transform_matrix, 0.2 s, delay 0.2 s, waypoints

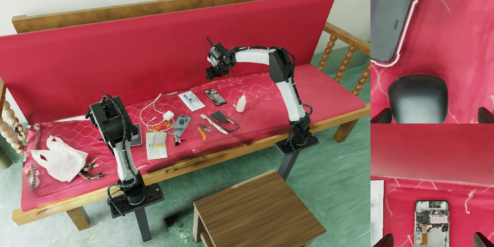R 521 -198 123, 56 4 -83, 7 -100 1, 77. L 244 410 34, -2 -17 -98, -98 -21 5, 83. Camera -549 413 925, 67 -27 -69, -38 -93 0
right matrix: 0.823 0.074 0.564 0.521 0.065 -0.997 0.035 -0.198 0.565 0.008 -0.825 0.123; gripper: 0.077
left matrix: 0.220 -0.975 -0.017 0.244 -0.961 -0.214 -0.173 0.410 0.165 0.054 -0.985 0.034; gripper: 0.083

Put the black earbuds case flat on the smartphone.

right matrix: 0.823 0.082 0.561 0.521 0.073 -0.997 0.038 -0.198 0.563 0.010 -0.827 0.123
left matrix: 0.218 -0.975 0.034 0.258 -0.961 -0.221 -0.167 0.410 0.171 0.004 -0.985 0.016; gripper: 0.082
